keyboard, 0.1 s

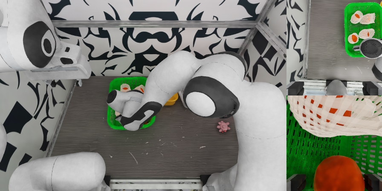R -10 808 462, 47 88 10, 86 -48 20, 78. L -274 413 378, 0 100 0, 100 0 5, 78. Camera 858, 0 79 62, 100 -1 0

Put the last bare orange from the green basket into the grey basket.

-
